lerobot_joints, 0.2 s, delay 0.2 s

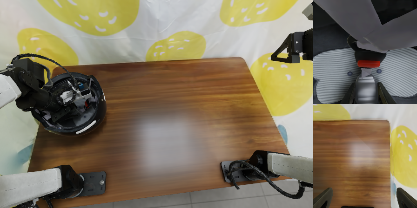R joints -12 78 97 -84 -6 -10, 277 -349 298, 44 2 -90, 0 -100 -2, 94. L joints 13 85 51 -52 15 74, 254 328 59, 12 -23 -96, -88 -48 0, 33. Camera 19 55 580, 43 -7 -90, -8 -100 4
{"right_j1.pos": -12.0, "right_j2.pos": 77.8, "right_j3.pos": 97.4, "right_j4.pos": -84.2, "right_j5.pos": -6.4, "right_j6.pos": -10.5, "right_grip.pos": 100, "left_j1.pos": 13.3, "left_j2.pos": 85.2, "left_j3.pos": 51.2, "left_j4.pos": -52.0, "left_j5.pos": 14.7, "left_j6.pos": 74.2, "left_grip.pos": 35}

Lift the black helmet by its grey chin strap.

{"right_j1.pos": -12.0, "right_j2.pos": 77.8, "right_j3.pos": 97.4, "right_j4.pos": -84.2, "right_j5.pos": -6.4, "right_j6.pos": -10.5, "right_grip.pos": 100, "left_j1.pos": 13.3, "left_j2.pos": 85.3, "left_j3.pos": 51.2, "left_j4.pos": -52.0, "left_j5.pos": 14.5, "left_j6.pos": 74.1, "left_grip.pos": 0}
